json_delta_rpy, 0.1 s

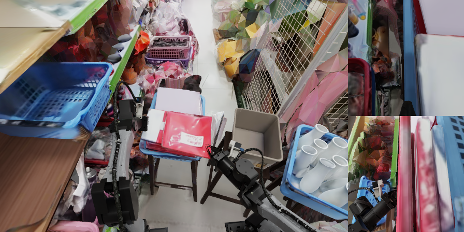R 286 -69 953, 86 51 -6, -3 -6 -100, 8. L 457 216 949, 68 -15 -72, -21 -98 0, 0. Camera -78 78 1603, 65 -2 -76, -7 -100 -3

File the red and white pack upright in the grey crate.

{"right": {"position": {"x": -8.6, "y": -15.1, "z": 16.7}, "rotation": {"roll": -4.1, "pitch": 1.1, "yaw": 1.0}, "grip": 0.00}}
